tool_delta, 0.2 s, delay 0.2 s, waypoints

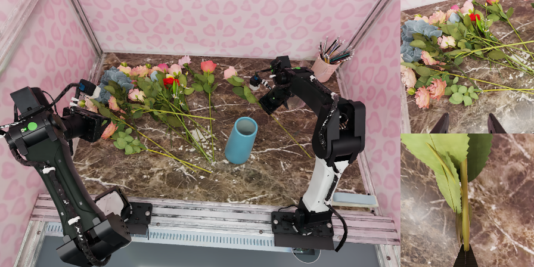R 256 798 522, -13 98 17, 76 -1 64, 0. L -284 592 351, 29 72 63, 92 -1 -40, 41. Camera 871, 0 89 46, 100 0 0

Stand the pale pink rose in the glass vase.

R530503394495531517500 L500500500500500501499
